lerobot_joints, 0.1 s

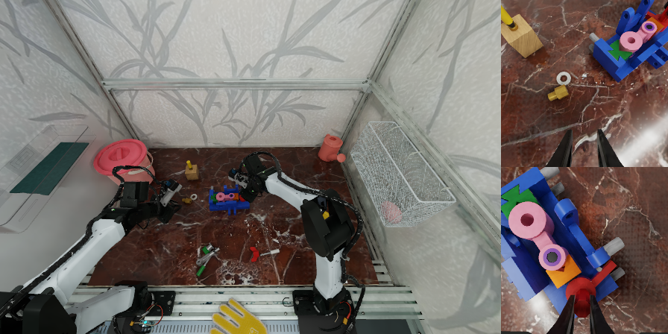R joints 31 113 84 -34 -13 -25, 388 -31 77, 26 41 -87, 85 -53 1, 14. L joints -4 68 43 -28 20 25, 305 230 126, 55 -38 -75, -57 -82 -1, 21. Camera -53 -57 797, 64 0 -77, 0 -100 0
{"right_j1.pos": 30.7, "right_j2.pos": 113.4, "right_j3.pos": 83.7, "right_j4.pos": -34.2, "right_j5.pos": -12.6, "right_j6.pos": -24.7, "right_grip.pos": 15, "left_j1.pos": -3.6, "left_j2.pos": 68.1, "left_j3.pos": 43.1, "left_j4.pos": -28.1, "left_j5.pos": 20.1, "left_j6.pos": 25.4, "left_grip.pos": 22}

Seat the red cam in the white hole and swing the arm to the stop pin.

{"right_j1.pos": 30.7, "right_j2.pos": 113.0, "right_j3.pos": 82.4, "right_j4.pos": -33.1, "right_j5.pos": -12.6, "right_j6.pos": -25.4, "right_grip.pos": 29, "left_j1.pos": -10.6, "left_j2.pos": 67.5, "left_j3.pos": 43.7, "left_j4.pos": -32.7, "left_j5.pos": 17.0, "left_j6.pos": 21.6, "left_grip.pos": 58}
